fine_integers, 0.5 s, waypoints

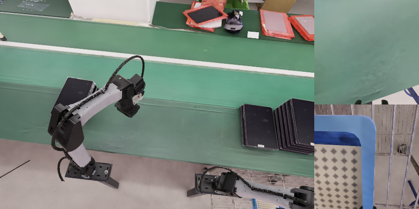R -104 -620 -113, 12 2 -99, -99 -1 -12, 7. L 261 146 135, 0 1 -100, -47 -88 -1, 20. Camera -120 -15 931, 49 3 -87, 10 -99 2
-10355,-61979,-11290,-21635,21364,-1109,665,26072,14640,13451,-30379,7611,8,1969

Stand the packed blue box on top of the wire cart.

-10357,-62088,-11342,-21635,21365,-1110,0,26075,14639,13472,-30379,7611,6,1964
